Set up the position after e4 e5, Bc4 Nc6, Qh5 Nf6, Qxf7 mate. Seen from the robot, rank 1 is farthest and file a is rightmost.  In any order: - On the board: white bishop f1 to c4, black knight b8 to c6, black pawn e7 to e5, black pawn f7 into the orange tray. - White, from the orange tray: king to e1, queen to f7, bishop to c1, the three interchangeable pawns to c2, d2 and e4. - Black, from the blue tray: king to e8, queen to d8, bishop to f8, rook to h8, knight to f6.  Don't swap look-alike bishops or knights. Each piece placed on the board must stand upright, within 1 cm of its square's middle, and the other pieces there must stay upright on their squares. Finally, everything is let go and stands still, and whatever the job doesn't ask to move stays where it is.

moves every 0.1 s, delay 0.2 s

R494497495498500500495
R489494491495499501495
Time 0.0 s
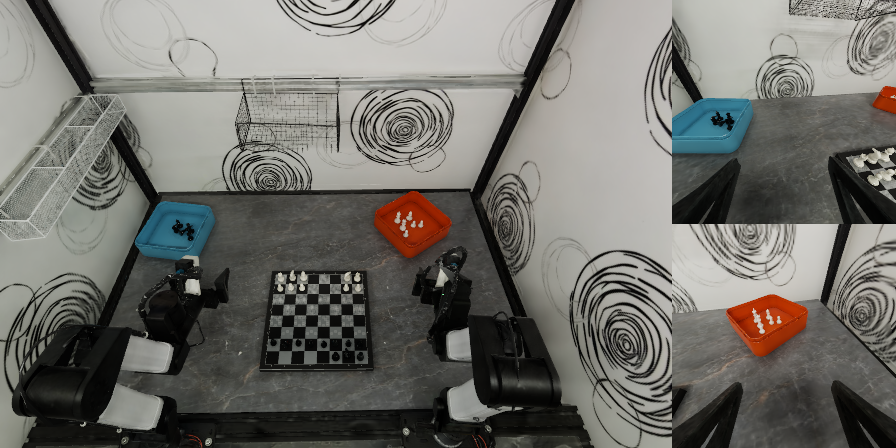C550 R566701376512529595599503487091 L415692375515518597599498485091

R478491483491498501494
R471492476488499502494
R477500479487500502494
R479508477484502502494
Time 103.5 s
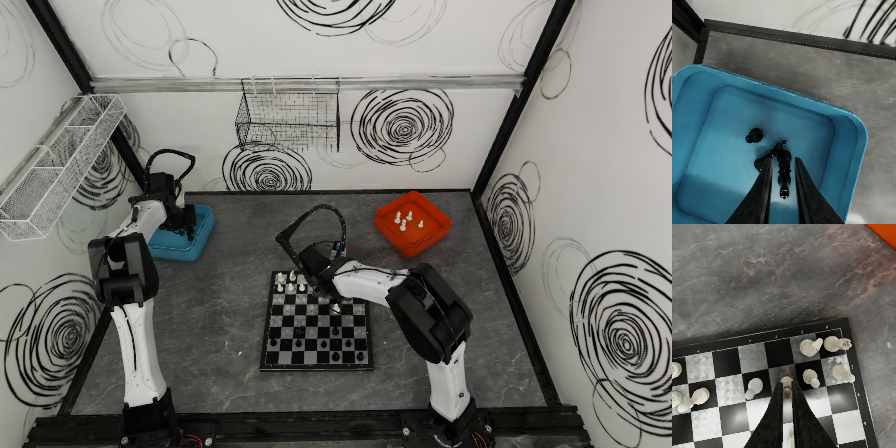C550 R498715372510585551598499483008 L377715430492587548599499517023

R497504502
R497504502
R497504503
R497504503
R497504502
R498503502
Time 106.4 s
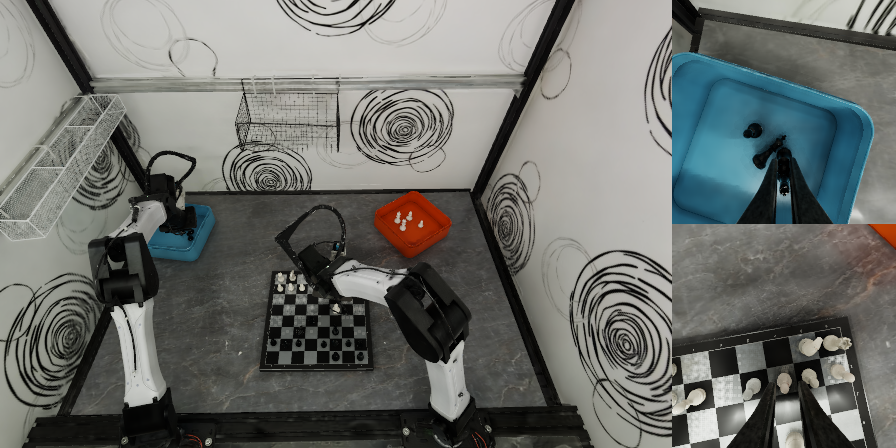C550 R498714372511586550598497483023 L378715429493589546599499517013

R529455525502504502500 L514437486501503501500
R535463528502504502500 L520442476501504501500
R534473527500503501500 L527447471501505501500
R520479517 L522462477500504501500
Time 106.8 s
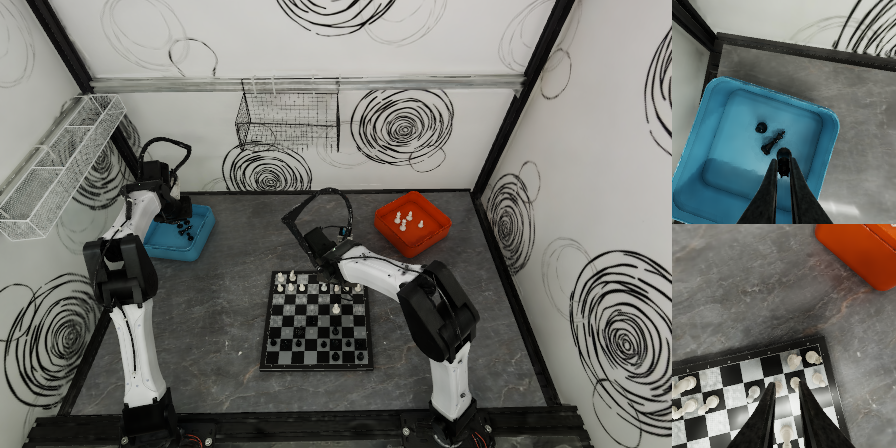C550 R504705378514585551597498477023 L379702428493588547599499516013

R517479519501499503500 L523475476500505500500
R519483521501499503500 L524485473499505500500
R524483526501500504500 L529487467499506500500
R518483523501500504500 L523479481503505501500
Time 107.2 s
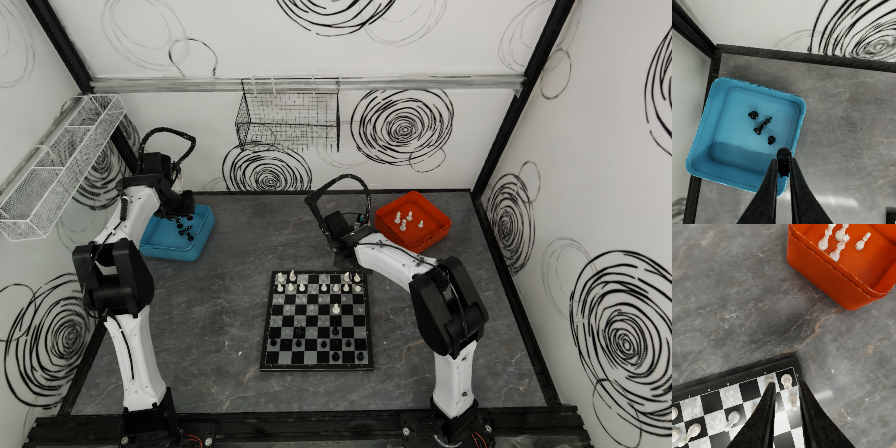C550 R514702385518585549596496473023 L387693421495588547599499512013

R517485524501500504500 L525475484506505501500
R518490525500500503500 L525479482506505501500
R523493528499501503500 L529485475504505501500
R518496522 L522485483505504501500
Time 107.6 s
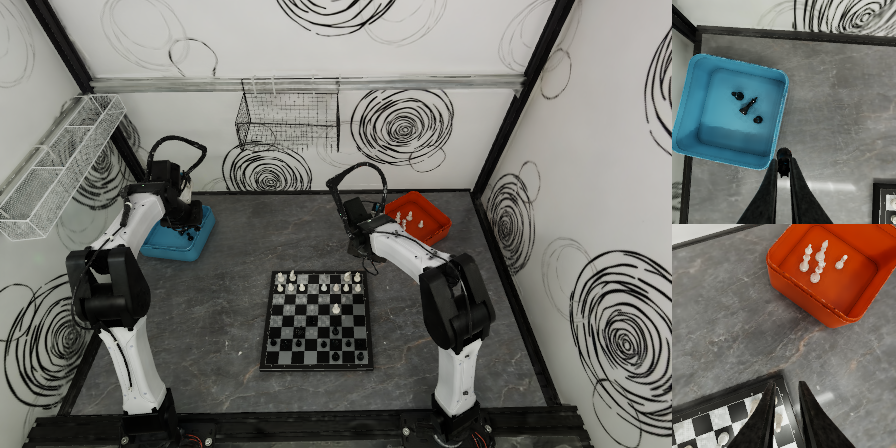C550 R523698392519584550595498468023 L395692412498590544600499506013

R520497522499500502500 L523483485506504501500
R520497523499500502500 L523484483506504500500
R523496529500500503500 L527486476505505500500
R518496523 L521485484505503500500
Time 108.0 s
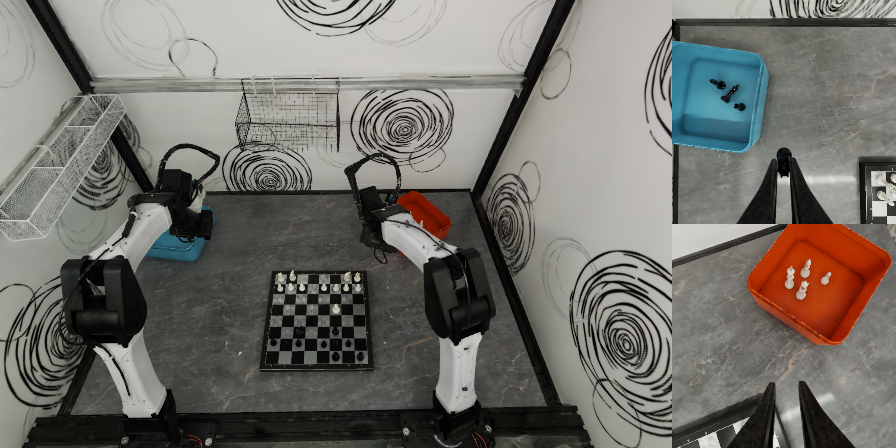C550 R532698400521585549593497464023 L404692404501590544600499500013

R520498522499500503500 L523485485505504500500
R520498524499500503500 L524487483505503501500
R523498531500501503500 L528491475504504501500
R518499523 L522489482504503501500
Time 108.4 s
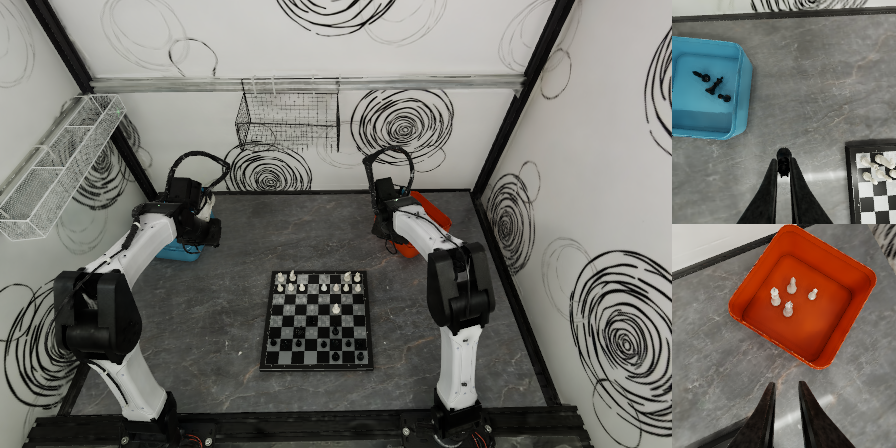C550 R541698407523585548592497460023 L412691396504589545600499494013

R520501521500500502500 L521487483504503500500
R521502523500500502500 L522488482504503500500
R524502530500501503500 L526491474503503500500
R517501523500500503500 L521491481503503500500
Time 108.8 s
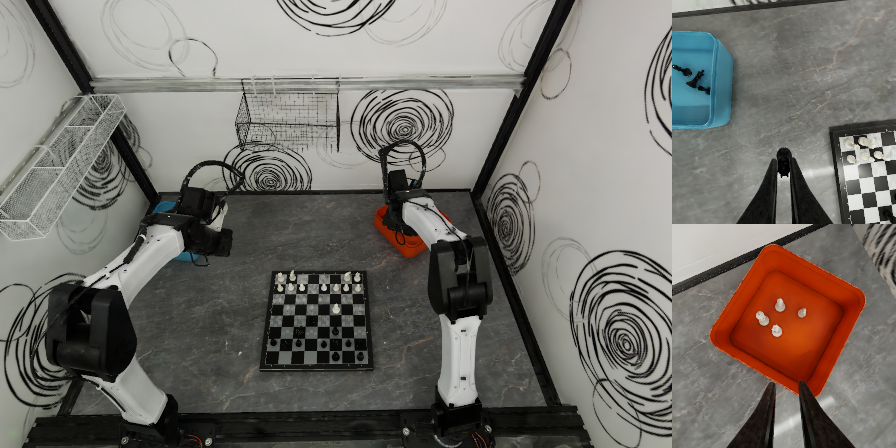C550 R549699414525585547590497456023 L421691389506589545599499489013

R520504521500500503500 L521490482504503500500
R520506521499500503500 L522491480503502500500
R523507528500501503500 L526494474502503500500
R516506522 L522492481503503500500
